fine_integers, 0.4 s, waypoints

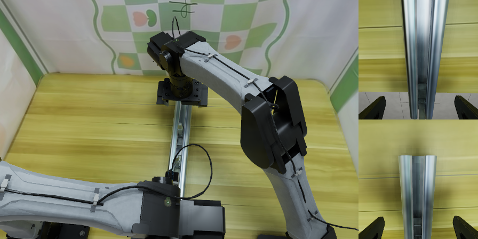R 367 -4 75, 15 -2 -99, 0 -100 2, 91. L 13 4 81, 0 2 -100, 0 -100 -2, 92. Camera -52 -44 695, 50 7 -86, 9 -100 -3
36669,-353,7464,31160,-46,2276,9123,1292,430,8092,-31220,16,-26,9159

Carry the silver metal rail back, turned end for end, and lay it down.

36678,-317,3583,31243,-119,2470,9106,1332,-403,3493,-31316,35,-23,9103
